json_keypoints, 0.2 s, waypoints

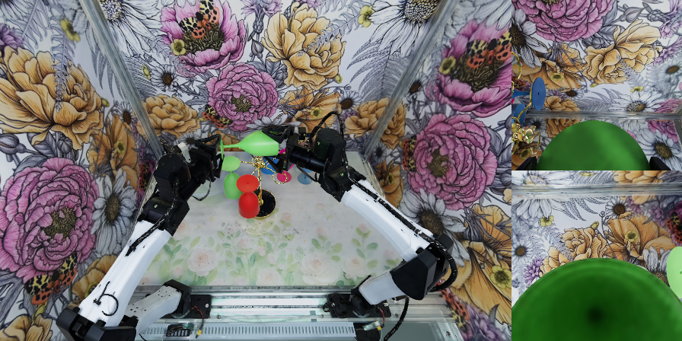R 358 16 434, 50 87 -3, -3 -2 -100, 92. L 341 157 434, 90 -44 -2, 1 -2 100, 74. Camera -128 50 878, 65 0 -76, 0 -100 0
{"right": {"points": [297.8, -88.5, 437.4, 359.2, 16.4, 490.2, 356.0, 14.6, 377.9]}, "left": {"points": [233.7, 210.1, 435.8, 341.8, 156.1, 480.4, 340.6, 157.7, 386.7]}}

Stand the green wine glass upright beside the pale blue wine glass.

{"right": {"points": [300.5, -84.2, 434.7, 361.8, 20.4, 486.6, 360.0, 18.5, 377.3]}, "left": {"points": [233.8, 210.4, 436.0, 341.6, 156.5, 460.1, 340.9, 157.5, 407.0]}}
